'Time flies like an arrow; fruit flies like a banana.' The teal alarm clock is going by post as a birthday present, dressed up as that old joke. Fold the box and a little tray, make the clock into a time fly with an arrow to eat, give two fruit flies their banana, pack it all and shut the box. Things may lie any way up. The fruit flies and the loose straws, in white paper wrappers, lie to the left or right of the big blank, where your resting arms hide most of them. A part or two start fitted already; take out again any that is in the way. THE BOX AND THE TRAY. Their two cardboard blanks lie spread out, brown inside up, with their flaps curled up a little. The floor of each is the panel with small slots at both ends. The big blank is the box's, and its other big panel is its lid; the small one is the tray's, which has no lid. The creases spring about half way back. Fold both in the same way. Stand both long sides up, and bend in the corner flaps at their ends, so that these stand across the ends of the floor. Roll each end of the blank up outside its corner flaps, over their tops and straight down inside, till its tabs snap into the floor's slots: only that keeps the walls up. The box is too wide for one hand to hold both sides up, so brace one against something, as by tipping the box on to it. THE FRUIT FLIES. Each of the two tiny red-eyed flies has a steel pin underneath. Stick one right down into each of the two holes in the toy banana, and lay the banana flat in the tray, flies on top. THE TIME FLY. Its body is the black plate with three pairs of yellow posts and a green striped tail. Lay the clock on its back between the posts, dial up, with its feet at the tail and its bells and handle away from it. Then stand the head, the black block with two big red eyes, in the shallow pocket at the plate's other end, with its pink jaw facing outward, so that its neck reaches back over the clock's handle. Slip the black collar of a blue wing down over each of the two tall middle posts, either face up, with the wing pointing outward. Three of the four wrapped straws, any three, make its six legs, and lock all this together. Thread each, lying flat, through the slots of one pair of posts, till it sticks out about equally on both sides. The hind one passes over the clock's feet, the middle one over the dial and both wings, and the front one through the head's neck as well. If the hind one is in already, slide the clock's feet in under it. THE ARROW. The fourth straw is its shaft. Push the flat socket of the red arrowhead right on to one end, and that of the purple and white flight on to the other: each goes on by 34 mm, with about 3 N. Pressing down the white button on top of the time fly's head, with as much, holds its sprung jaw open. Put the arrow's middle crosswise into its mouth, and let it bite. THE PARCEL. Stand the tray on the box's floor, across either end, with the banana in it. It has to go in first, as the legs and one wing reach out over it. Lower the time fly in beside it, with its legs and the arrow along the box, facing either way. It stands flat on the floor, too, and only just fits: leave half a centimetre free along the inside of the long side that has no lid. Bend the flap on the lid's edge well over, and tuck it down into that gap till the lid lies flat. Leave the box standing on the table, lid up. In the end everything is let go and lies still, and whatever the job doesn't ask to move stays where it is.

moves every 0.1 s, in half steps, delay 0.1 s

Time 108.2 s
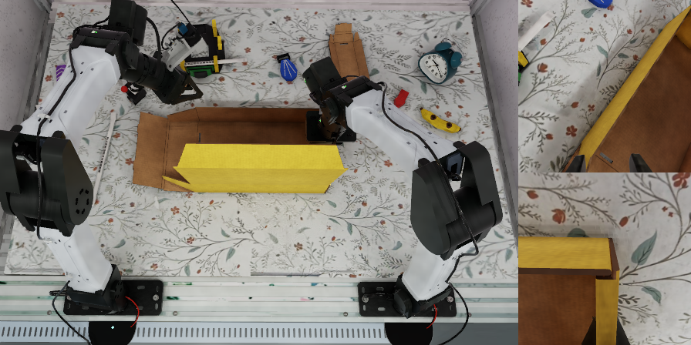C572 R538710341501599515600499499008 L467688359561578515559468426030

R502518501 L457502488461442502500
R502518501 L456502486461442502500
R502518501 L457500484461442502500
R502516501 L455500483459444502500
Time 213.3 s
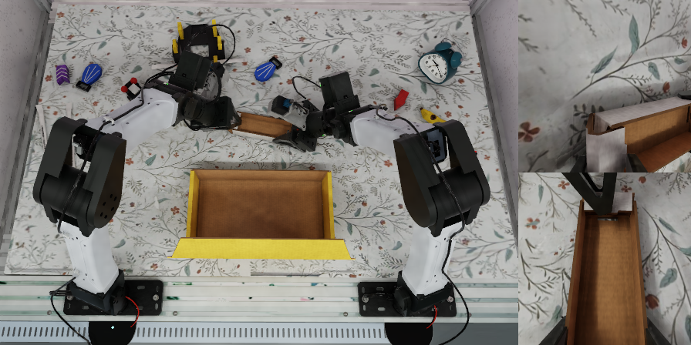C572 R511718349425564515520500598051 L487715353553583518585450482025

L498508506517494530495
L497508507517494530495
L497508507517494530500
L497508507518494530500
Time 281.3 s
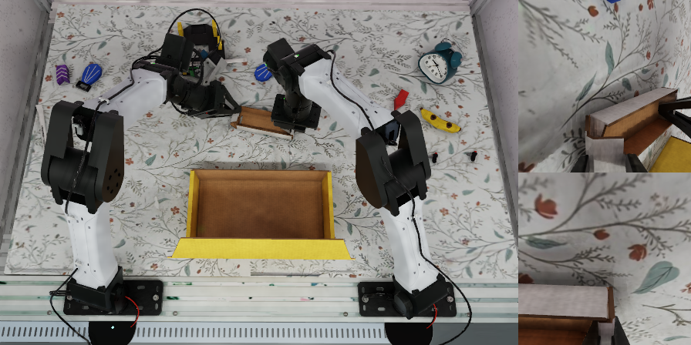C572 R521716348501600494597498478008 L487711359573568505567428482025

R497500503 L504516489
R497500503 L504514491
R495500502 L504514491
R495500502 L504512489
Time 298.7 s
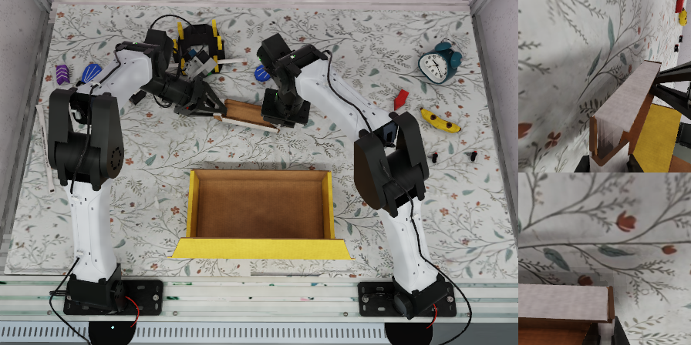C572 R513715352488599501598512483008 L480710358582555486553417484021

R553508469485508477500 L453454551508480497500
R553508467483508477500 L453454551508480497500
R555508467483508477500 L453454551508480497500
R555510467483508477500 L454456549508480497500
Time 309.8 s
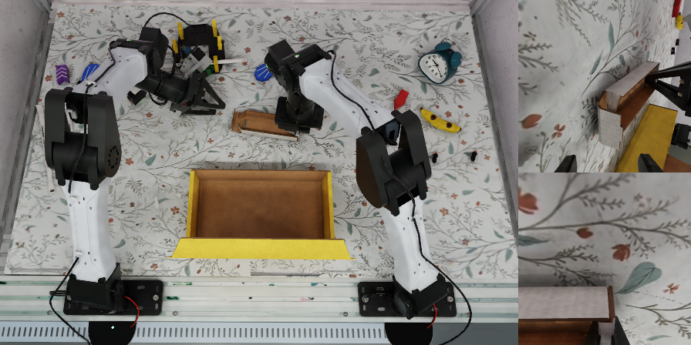C572 R524716347507600493598492484008 L478709359583554487553416486042

R461496513504510519500
R458498514506510519500
R458498516506510519500
R455498517507510522500
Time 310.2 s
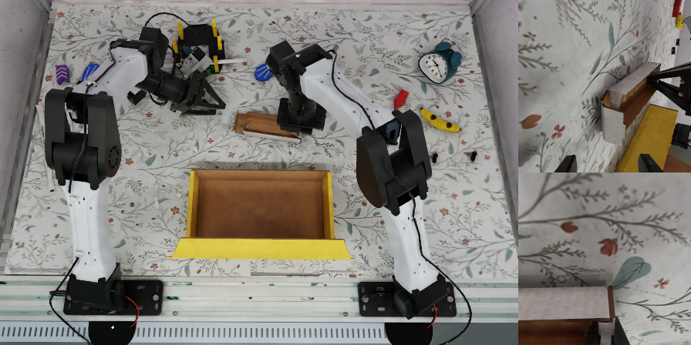C572 R526716346508599491598490483008 L478709359583555487553416485042

R452498518507510522500
R452498518507510522500
R452498518507510522500
R451498518507510522500
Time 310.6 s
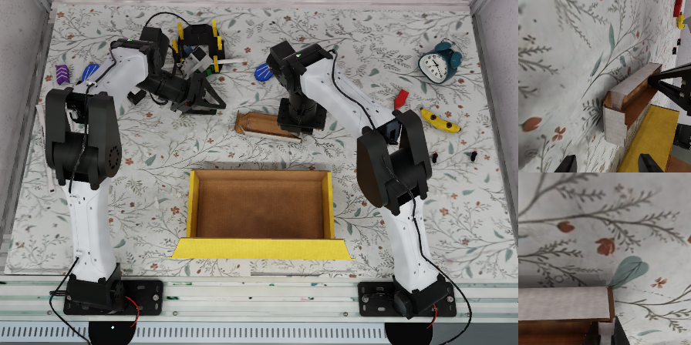C572 R526716346509599491598490483008 L478709359582555487553417485042

R451498518509510523500
R450498519509510523500
R450498519509510523500
R450498519509508523500
R450498519509508523500
R450498519509508523500
R450498519509508523500
R450498519509508523500
R450498519509508523500
R452498518507506522500
R460496515506504517500
R464496510504502517500
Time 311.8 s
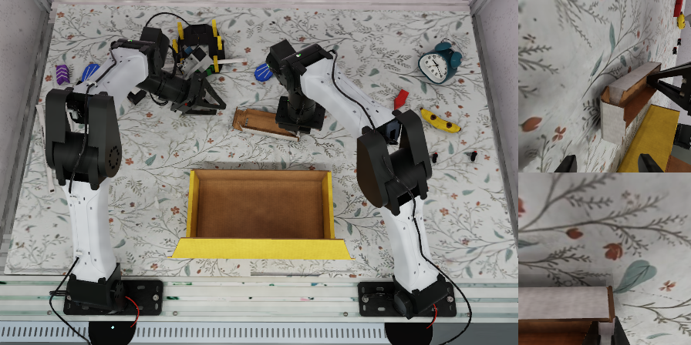C572 R525717347506600492598492479008 L478709359582555487553417485042

R466496511503500514500
R469496509503500514500
R469496509503500514500
R469496509503500514500
R467496507503498514500
R467496507503498514500
R467496507503498514500
R469496508503498514500
R469496509503498514500
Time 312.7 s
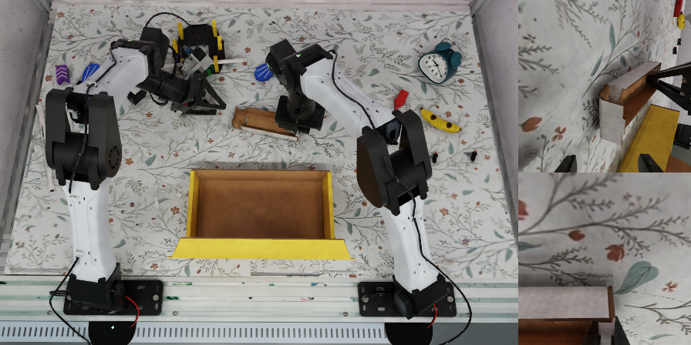C572 R524717347505600493597494478008 L478709359582555487553417485042

R473496509504500512500
R476496508502500511500
R478496507503500510500
R478496507503500510500
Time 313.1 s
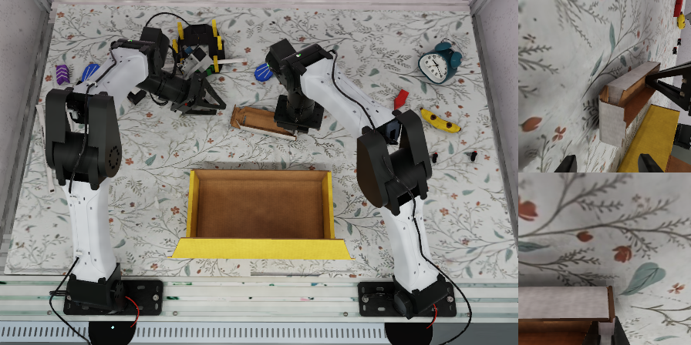C572 R523717347503600493597495478008 L478709359582555487553417485042

R478496507503500510500
R478496507503498510500
R478494507503498510500
R479496505503498510500
R479496505503498510500
R481496506501498509500
R479496505501498509500
R481496506501498509500
R479494505501498509500
R481494506501498509500
R479494505501498509500
R481494506501500509500
R481494506501498509500
R481496506501498509500
R480496503501498509500
R480496503502498507500
R480496503502498507500
R481496506502498507500
R481496506502498507500
R481496506502498507500
R481496506502498507500
R481496506502498507500
R484498503502498507500
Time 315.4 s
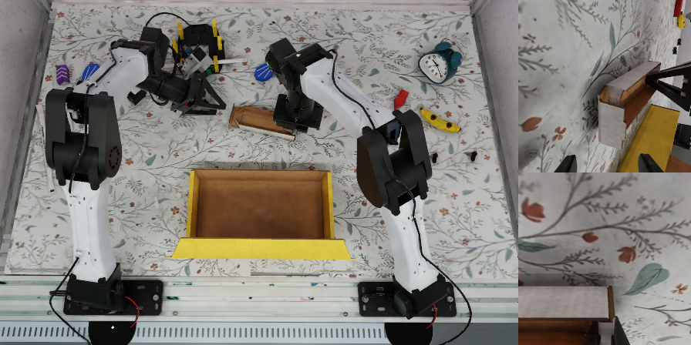C572 R522716348502600494597497478008 L478709359582555487553417485042

R489500500
R494502500
R496502500
R496502500
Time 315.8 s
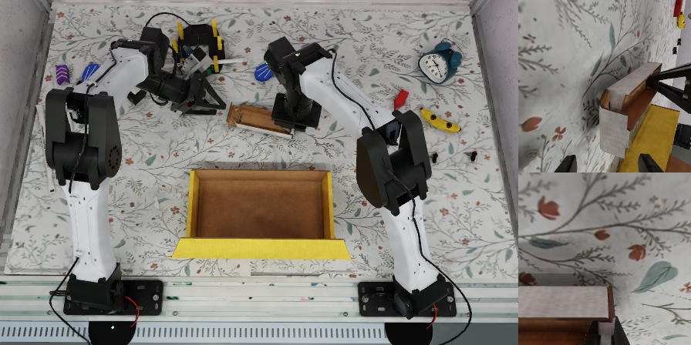C572 R521716348500600494598498478008 L478709359582555487553417485042

R496502500
R497502501
R497502501
hold
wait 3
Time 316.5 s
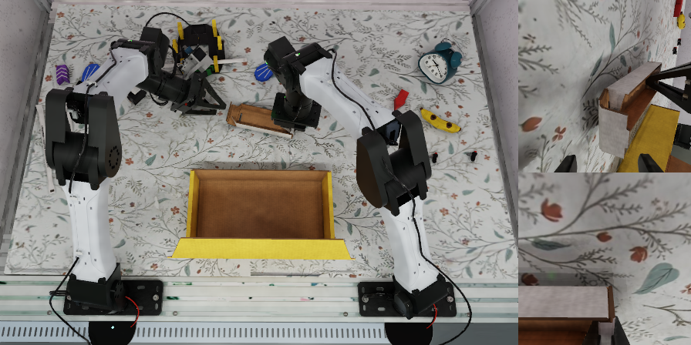C572 R521716348500600495598499478008 L478709359582555487553417485042

hold
hold
hold
hold
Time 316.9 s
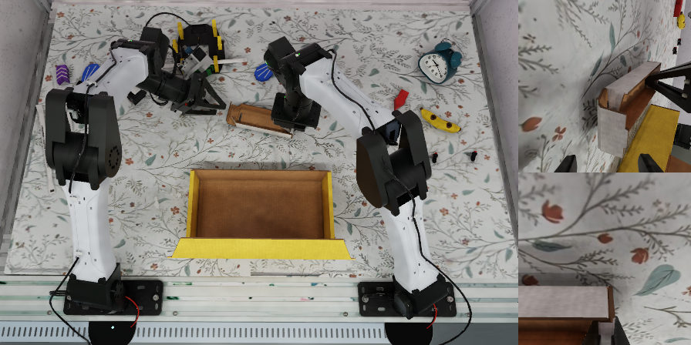C572 R521716348500600495598499478008 L478709359582555487553417485042

hold
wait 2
R497502501 L499500502503498499494
R497504501499500497500 L500502504504496500494
R497506501 L500502506504494500489
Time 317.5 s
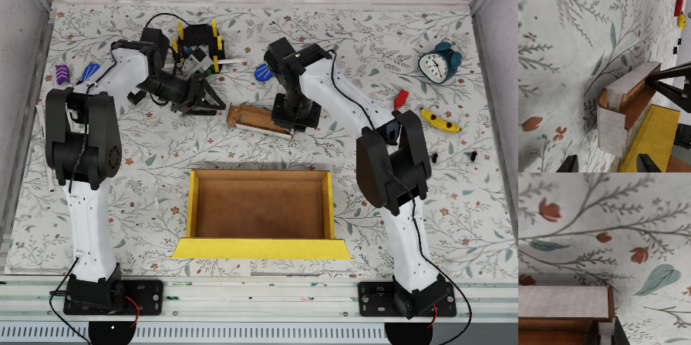C572 R521716348500600494598499478008 L478710358582555487553417485038

R497510503497500497500 L501496513508492501492
R499508504 L502492518511490500488
R500506504 L502492518511490500492
L501494520510490502489
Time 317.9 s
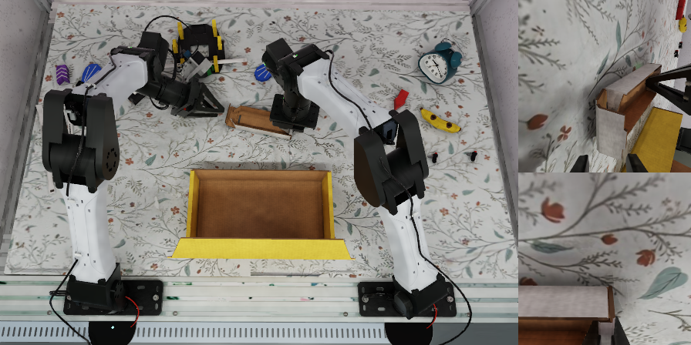C572 R520717348500600494598498479008 L478711358583555490554417486024

L503498520510490502493
L504500519509490504491
L504500517509492504494
L509500516509494504494
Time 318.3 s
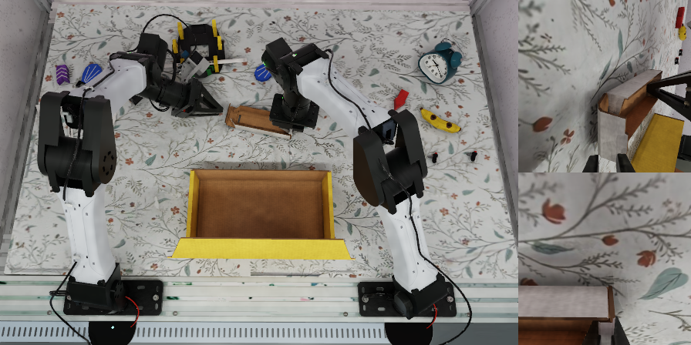C572 R520717348500600493598498479008 L478711359583556495555417486010

L511500515509494504500
L508500514507496503500
L506496513507496503500
L501494513506498502500
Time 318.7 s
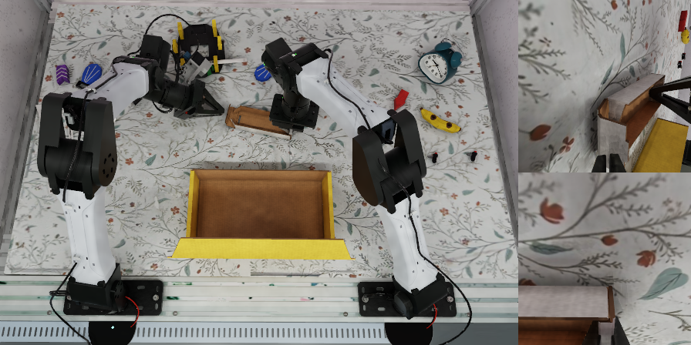C572 R520717348501600493598498479008 L479712359582557497556418486002

L500494511506498502500
L500494511
L500494511
L501494509
L501494509
L501494509
L501494509
L501494509
L501494509
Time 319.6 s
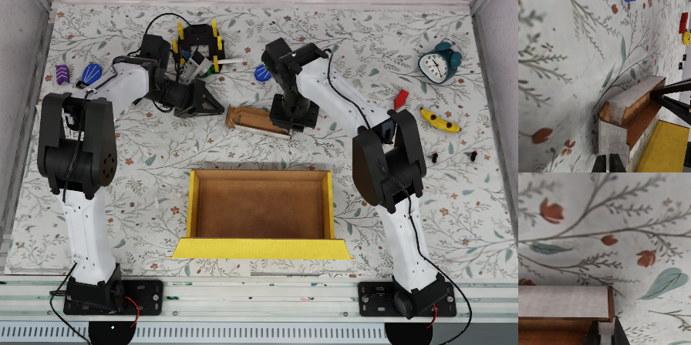C572 R520717348501600493598498479008 L479712360582557498556419485002

L502494507
L502496505
L503498503
L501496503
L500498504
L500496504
L500498504
L501498503
L500498504
L500498504
L501498503
L501498503
L501498503
L501498503
L501498503
hold
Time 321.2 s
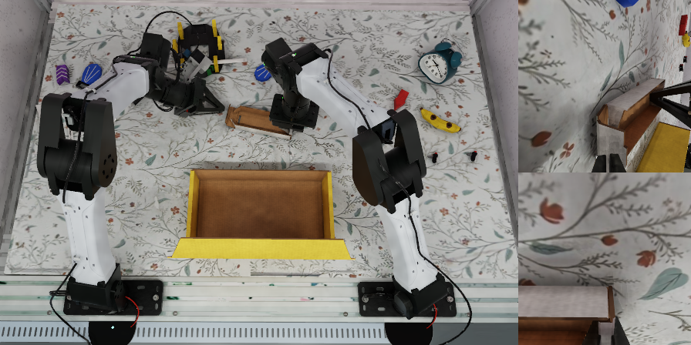C572 R520717348501600493598498479008 L480712360582558499557419484002

L508498495500498500500
L517500489497498501500
L524498488499498504507
L527496491500500504507
L521500495500498504511
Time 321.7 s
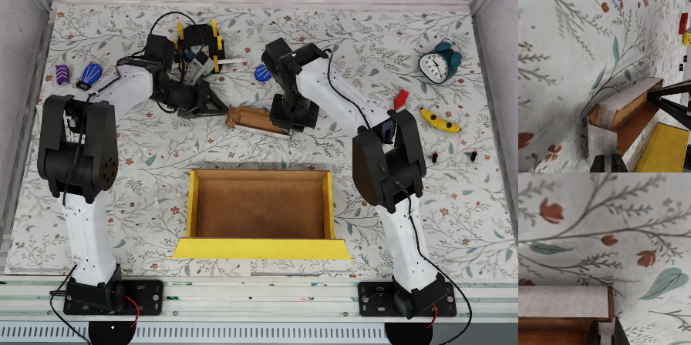C572 R520717348501600493598498479008 L482712359581558499557419485005

L517504496500498504507
L516508497500498506512
L516510497500498506508
L516510497502498507505
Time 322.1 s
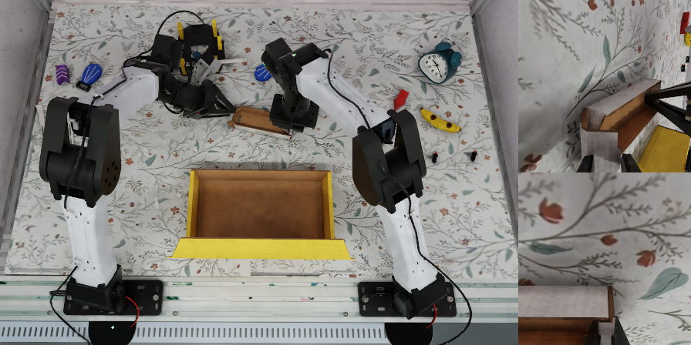C572 R520717348501600493598498478008 L485711358580560500559421484021

L519516496504496512500
L521518495505496515500
L521522495506496517500
L517522496504496512500
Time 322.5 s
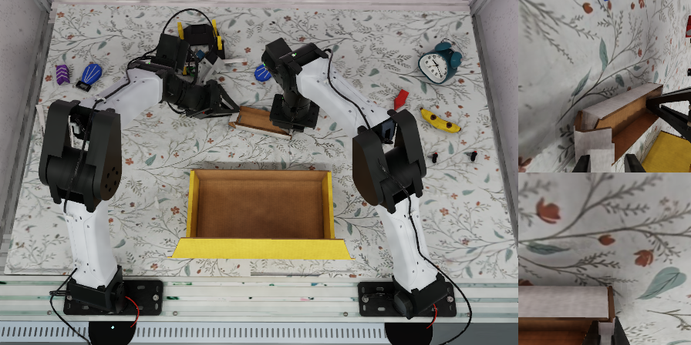C572 R521717348501600492598497478008 L487710358577564503564425483023

L508524495501498509500
L502526494498498506500
L500524496496498505500
L498524495496498505500
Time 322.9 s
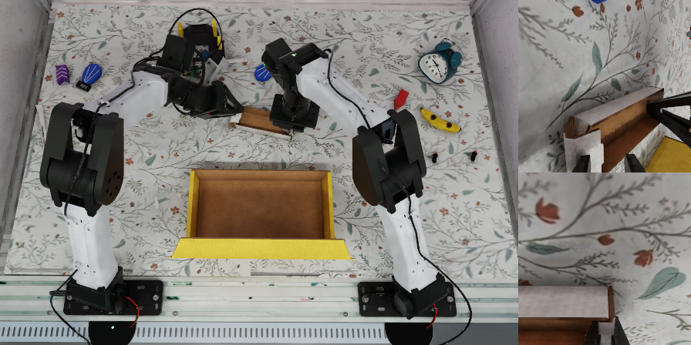C572 R521717348501600492598497478008 L489710358575566506565427481023

L498524495496500505500
L498524495496500505500
L498524495496500505500
L498524495496500505500
L498524495496500505500
L498524495496500505500
L498522495496500505500
L498522495
